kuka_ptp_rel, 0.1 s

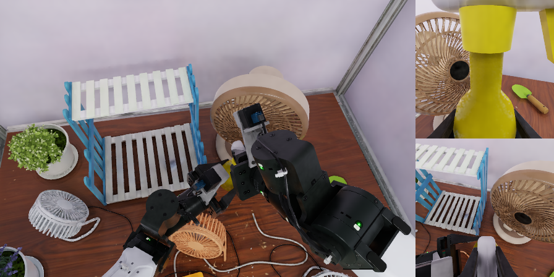R joints 33 90 98 -46 16 12, 393 -101 327, 78 19 -59, 24 -97 0, 18. L joints -37 114 66 48 26 6, 399 -97 214, 43 -90 0, -90 -43 -10, 57. Camera 161 12 807, 49 -10 -86, -19 -98 1

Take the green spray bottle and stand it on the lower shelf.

R: GRIP(45.3)
L: PTP_REL {A1 0.00, A2 0.00, A3 0.00, A4 -0.05, A5 0.00, A6 0.00}
L: GRIP(16.3)
